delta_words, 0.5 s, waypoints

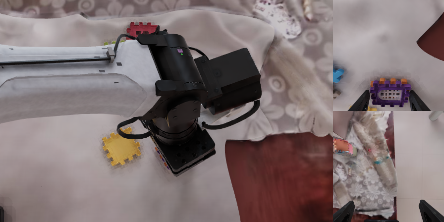R 406 402 436, -7 89 45, 99 2 12, 95. L -43 692 204, -4 100 -1, 51 1 -86, 58. Camera 711, -8 93 35, 100 9 0

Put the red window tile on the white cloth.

R right 0 L right 2 up 40 away 5 cw 4 tipright 1 open 8
